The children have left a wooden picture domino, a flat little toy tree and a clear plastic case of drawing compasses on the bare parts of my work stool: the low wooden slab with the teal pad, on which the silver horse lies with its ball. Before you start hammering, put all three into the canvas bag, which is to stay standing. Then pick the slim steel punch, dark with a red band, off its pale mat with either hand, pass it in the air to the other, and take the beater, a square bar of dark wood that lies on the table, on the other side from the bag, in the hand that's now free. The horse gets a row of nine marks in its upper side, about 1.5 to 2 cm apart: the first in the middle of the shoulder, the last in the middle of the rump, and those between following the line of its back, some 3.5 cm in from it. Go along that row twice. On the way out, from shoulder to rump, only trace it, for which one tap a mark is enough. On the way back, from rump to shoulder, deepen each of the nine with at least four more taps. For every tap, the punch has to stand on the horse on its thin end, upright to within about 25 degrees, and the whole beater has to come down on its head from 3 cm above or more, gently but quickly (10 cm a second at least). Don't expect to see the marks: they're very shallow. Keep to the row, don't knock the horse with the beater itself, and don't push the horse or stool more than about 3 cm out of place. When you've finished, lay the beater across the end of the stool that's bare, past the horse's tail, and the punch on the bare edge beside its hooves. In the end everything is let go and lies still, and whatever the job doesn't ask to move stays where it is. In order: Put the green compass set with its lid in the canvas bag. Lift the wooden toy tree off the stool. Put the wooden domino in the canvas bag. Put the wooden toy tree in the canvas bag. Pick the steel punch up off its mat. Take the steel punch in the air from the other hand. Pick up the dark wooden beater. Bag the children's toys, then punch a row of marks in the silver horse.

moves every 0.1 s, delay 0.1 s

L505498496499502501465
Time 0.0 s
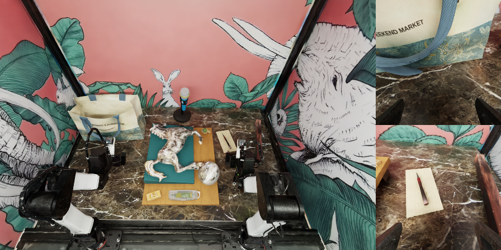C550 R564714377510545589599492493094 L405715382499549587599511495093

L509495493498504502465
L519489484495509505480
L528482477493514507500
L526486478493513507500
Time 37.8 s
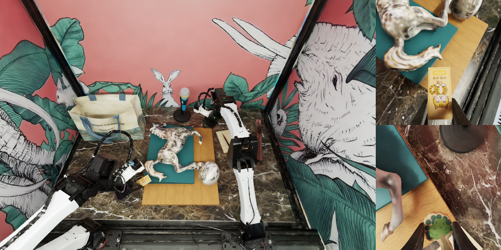C550 R522703415463589526554498584034 L450691326560576527556485418028

R477463482502490510490 L494475524496483490490
R470459480504488511490 L494475526497484491490
R464450480507486513490 L493475529498483491490
R462447480508486514490 L493475530499483491490
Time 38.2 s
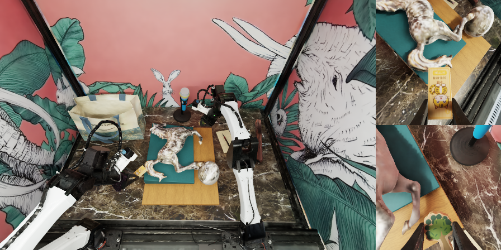C550 R517698412455586523548502588034 L447685332559574533569475432028

R460444476509485515490 L493475532499483491490
R459442473510484515490 L492473533499483490490
R461446472509484514490 L492474533500484491490
R459453471508483514490 L491474534501483491490
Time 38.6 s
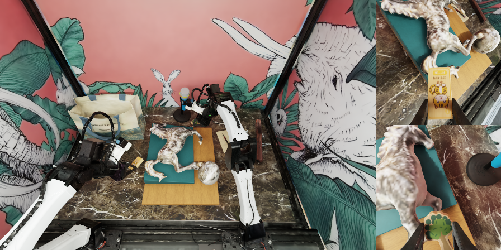C550 R506690407443580518537505593034 L443680339558572538578466447028

R458462469507483514490 L490474534501483491490
R461467469506484514490 L490475535501483491490
R461467467506483514490 L489474537502482491490
R459463469508483515490 L489473538502482491490
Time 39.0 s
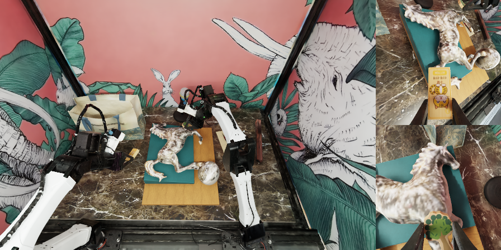C550 R494687399434574509523508597034 L440676347556571543583458463028

R462464469508484515490 L488473537503483492490
R461466466508483515490 L486473539503482492490
R461467465508483516490 L485474540503481492490
R463467468508484516490 L485475539503481492490
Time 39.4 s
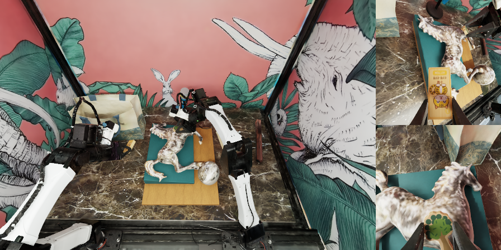C550 R483686391426567500508508599034 L437672354554569548584449480028

R463468466507484516490 L484475540503481493490
R463468465507483516490 L482474540503480493490
R465468465507484516490 L482474539503481494490
R465469463507484516490 L481475539503480493490
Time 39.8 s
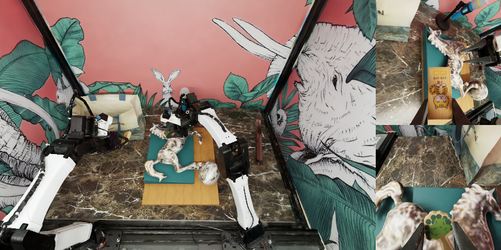C550 R471685383420559490492507599034 L434667363550568553582443497028

R465470462507483517490 L480476539502480493490
R467469463507484516490 L480478538502480494490
R467469463506484517490 L479477540502480494490
R467471461506484517490 L478478539501479493490
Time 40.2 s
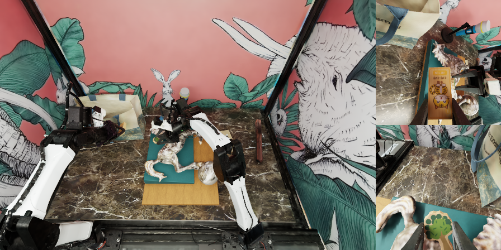C550 R460685373417551479477504597034 L430663371545567559577437513028

R472472465505485516490 L479480536502480494490
R477472470505487515490 L477481538500478493490
R482472475505489514490 L475480540499476492490
R490476483504493511490 L471478545499473491490
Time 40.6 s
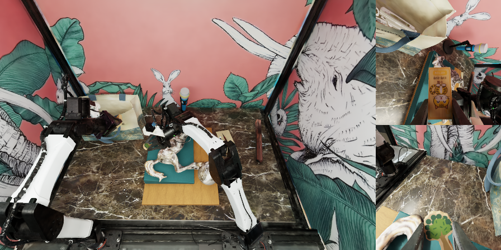C550 R451683364415543469465499594034 L426658380540567563568432529028

R496479487503495508490 L469480545499471490490
R499480490503497506490 L469483543498471490490
R500479491503497505490 L469485543498471489490
R500479491503497505490 L469487543498471489490
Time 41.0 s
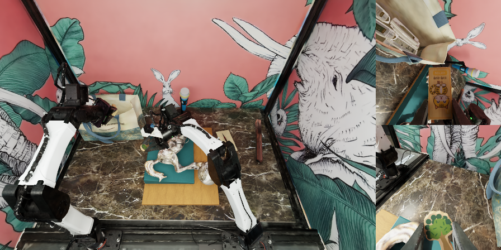C550 R449683363415540467462497593034 L419653393531566568550428547028

R500479491502497505490 L468490541498470489490
R501480491502498504490 L468492540498470489490
R501482493502499504490 L468494539498470489490
R501488495 L467497538498470490490
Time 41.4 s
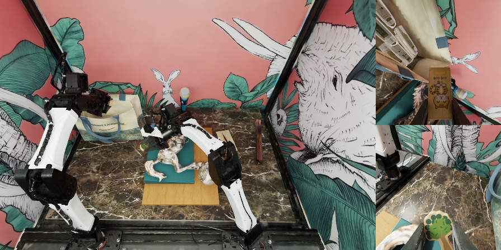C550 R449680362414538466461495592034 L413651404521567571527426561028

R500495499 L467501537497470490490
R499503502 L467508537496470490490
R499507502 L467515537496469490490
R500507502 L471528532494475492490
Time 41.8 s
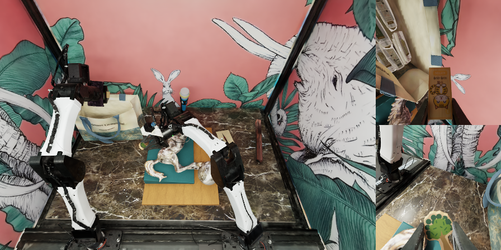C550 R449675360413536466460491591034 L407650416511568572502427568028

R500507501 L476539527493480495490
R500506501 L479543524492485497490
R500505502 L483543523493489500490
R499504502 L485541524494492501490
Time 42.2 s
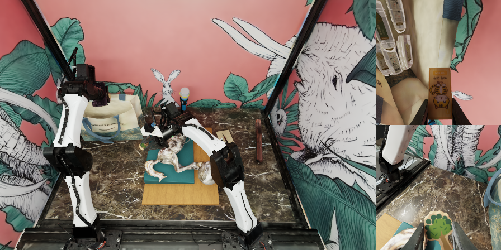C550 R449676360413536466460492592034 L403662423505575566485435575028

R499503502 L487534518496494502490
R499503502 L488534517496496503490
R499503501 L488536517496496503490
R499503502 L492542517495497501490
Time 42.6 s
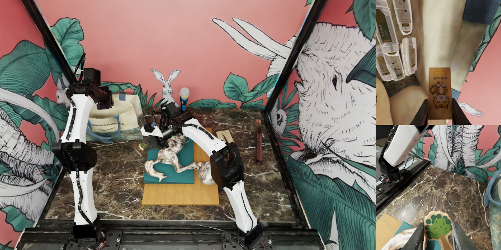C550 R449676360413536466461492592034 L402673426504580560482441579028

R500503502 L497546516494498499490
R500503501 L500544511493499499490
R499502501 L503543508492501499490
L507542508493504499490
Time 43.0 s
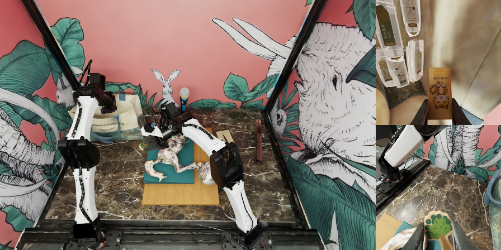C550 R449677360413536466461493592034 L403685428506584554481448583028

L509539508494505499490
L509531508496506500490
L507526508497506501490
L507523508498507502490
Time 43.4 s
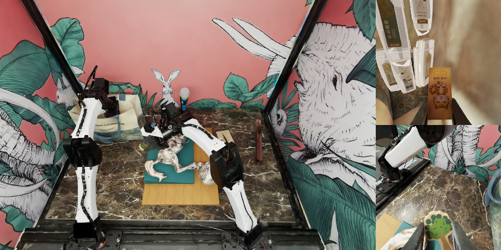C550 R449677361414537466461493592034 L405695428510588547481456588028

L507520508499507502490
L507518506500506502490
L507516507500506503490
L505515507500505503490
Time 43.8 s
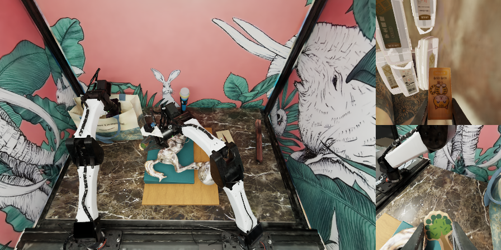C550 R449677361413537466461493592034 L406700428512589543484459590028

L504510508502505503490
L503513507501504503490
L502516506500504503490
L502511507501503503490
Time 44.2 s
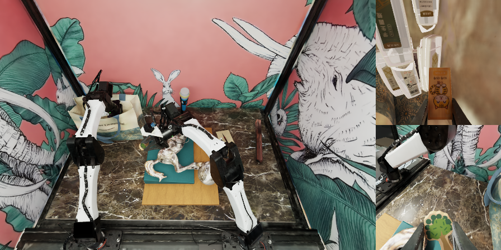C550 R449677361414537466461493592034 L407702428513590542487460591028

L502510508501503503490
L501510508501503503490
L501510507501503503490
L501511505501502503490
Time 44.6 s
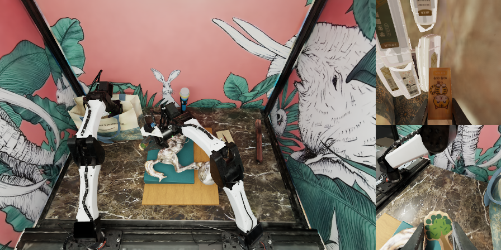C550 R449677361414537466461493592034 L408702429514590542487459590028

L501510505501502503490
L501507505501502503490
L500496507503501502490
L498496506503500502490
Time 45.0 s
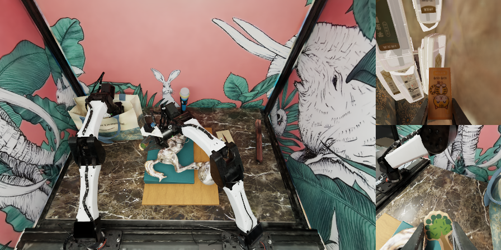C550 R449677361414537466461493592034 L409705429514590541490460591028

L497501502
L497506499
L498504498
L498500499
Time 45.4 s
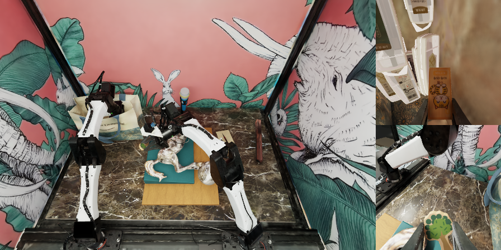C550 R449677361413537466461493592034 L408704430513590543491458590028

hold
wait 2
L500500499500500500514
L500500499500500500509
L500500499500500500508
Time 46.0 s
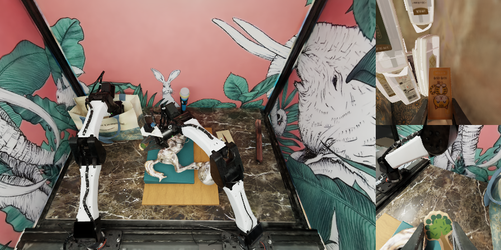C550 R449677361413537466461493592034 L408705430513590542491459591033

L499495501
L499493501
L500493501
L500494501
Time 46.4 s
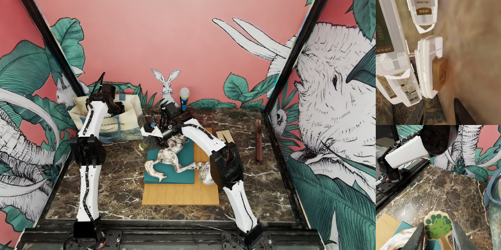C550 R449677361413537466461493592034 L408706430513590541491460591037

L499494500
L500494500
L500494500
L500493500
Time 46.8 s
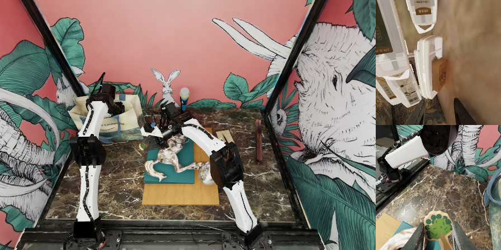C550 R449677361413537466461493592034 L408706430513590541491460591037

L500493500
L500494500
L500496500
hold
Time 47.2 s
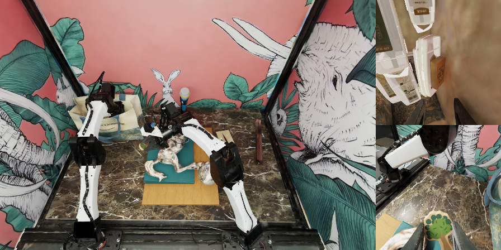C550 R449677361413537466461493592034 L408705430513590542491458590037

hold
hold
L499497501
L499494501502500500500
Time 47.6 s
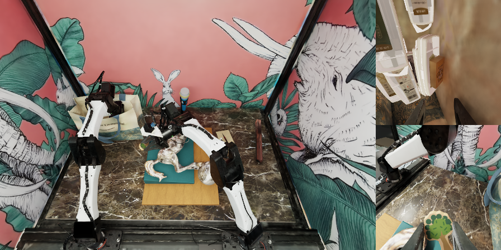C550 R449677361413537466461493592034 L408704430513589543491458590037

L495490502503499501500
L491495499501497501500
L485484499503495503500
L480474497505494504500
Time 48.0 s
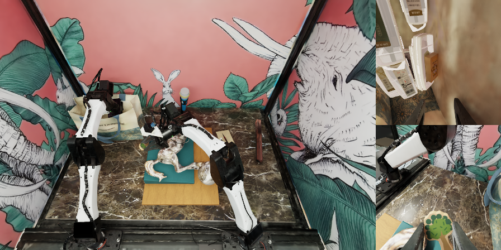C550 R449677361413537466461493592034 L408699430512588546491455589037

L479462498508495505500
L479458499510496505500
L483460501510499505500
L488465501510502506500
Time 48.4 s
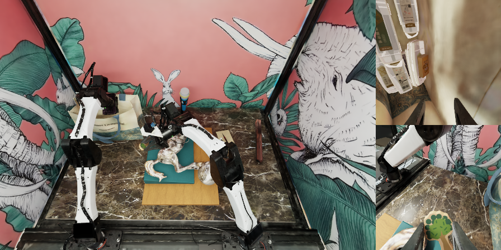C550 R449677361413537466461493592034 L403687430506584554490447584037

L492465498509502505500
L494460495509501504500
L495450489511501503500
L497445485512501502500
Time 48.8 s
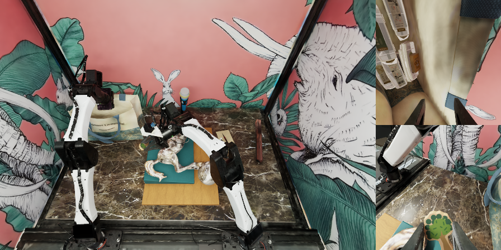C550 R449677361413537466461493592034 L402674428505579561493439579037

L505450473510508502500
L513456466508515502500
L519474464505521502500
L523485468504524502500
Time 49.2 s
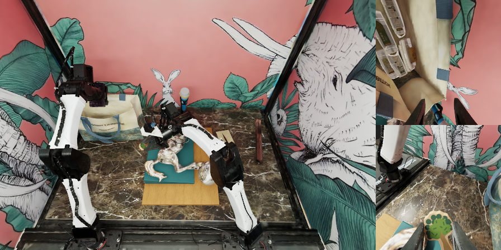C550 R449677361413537466461493592034 L404657417507573568501432574037

L520498478502521501500
L521505479502521501500
L522507477502522501500
L520507478502519501500
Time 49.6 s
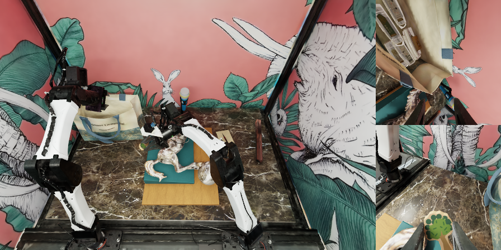C550 R449677361413537466461493592034 L410653406519573566516432571037

L522502477504520500500
L524503475505522500500
L523506477503520500500
L525508475503521500500
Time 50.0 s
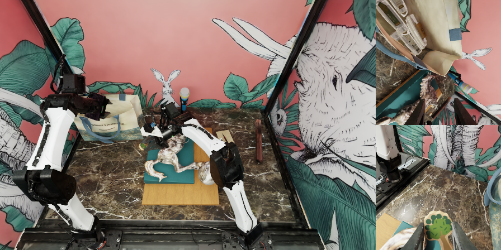C550 R449677361413537466461493592034 L415654395529573562529432567037

L526510474504522500500
L524513474502521500500
L526512473503522500500
L528512472504523500500
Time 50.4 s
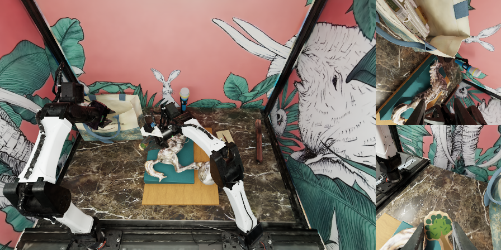C550 R449677361413537466461493592034 L419656385538572557541431560037

L528515472503521499500
L529514471503522499500
L529514471504523499500
L527515473503522499500
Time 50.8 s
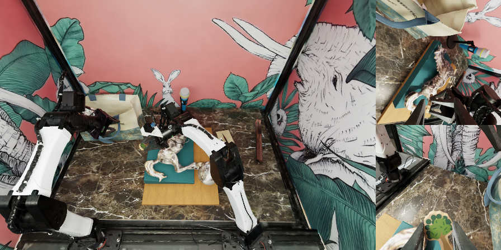C550 R449677361413537466461493592034 L426659374548572551552431550037

L528518471503522499500
L530519470503522499500
L530520471502521499500
L529520481502518498500
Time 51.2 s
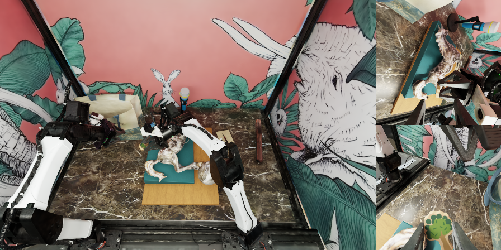C550 R449677361413537466461493592034 L433663363556572542562430537037

L526520490502514498500
L524521496501511498500
L522518499501509497500
L518514501502508497500
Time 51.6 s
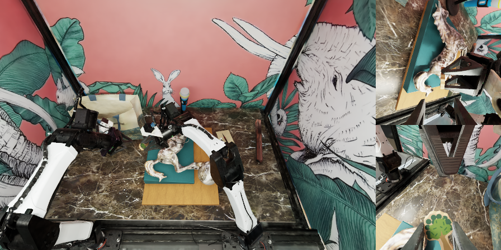C550 R449677361413537466461493592034 L439669358560572535566431529037

L514510502502506497500
L513509503502505497500
L513509504501504497500
L513510505501503497500
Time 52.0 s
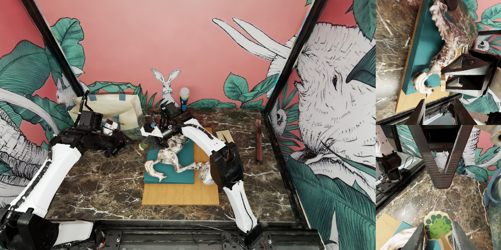C550 R449677361413537466461493592034 L442671358561571534567430525037

L513511506500502497500
L512512506
L509511506
L507510505
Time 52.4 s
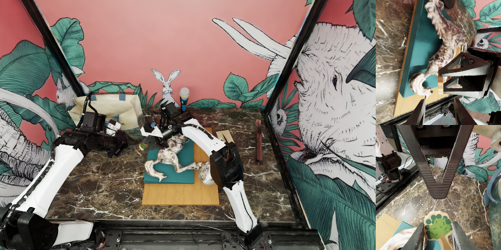C550 R449677361413537466461493592034 L444672358563570534567429522037

L505509505
L505509504
L505510504
L505510503
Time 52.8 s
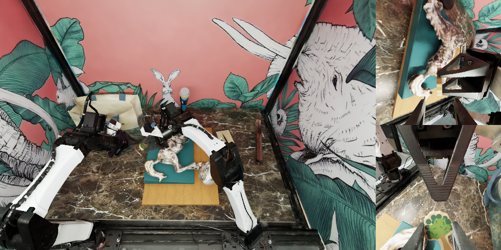C550 R449677361413537466461493592034 L445672359563570534567429522037

L504509503
L503507503
L502504502
L502501500
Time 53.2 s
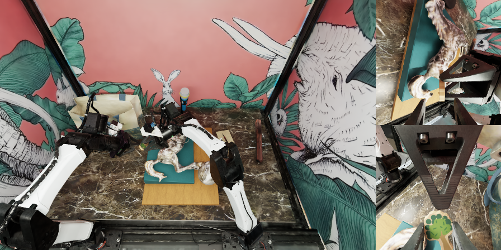C550 R449677361413537466461493592034 L445674359563570534566429524037

L502499499
L501499499
hold
hold
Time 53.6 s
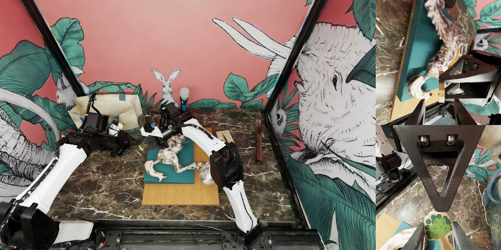C550 R449677361413537466461493592034 L446674359564570533566429524037

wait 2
L502502500
L504504501
L506506502
L507507503
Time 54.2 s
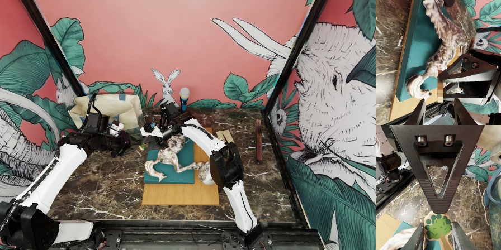C550 R449677361413537466461493592034 L447674359564569532566428523037

L506507504
L505506505
L504507506
L504507506501498502500
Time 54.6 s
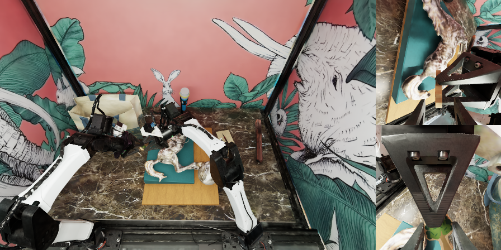C550 R449677361413537466461493592034 L450676359565569531565428523037

L501506505501498502500
L499504505501498502500
L497503504501497502500
L497502504501498502500
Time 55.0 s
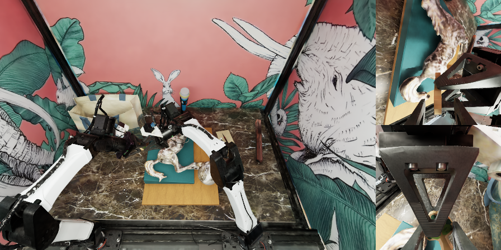C550 R449677361413537466461493592034 L451677360565569531565428523037

L497502503501498502500
L497502503
L498502503
L498501502
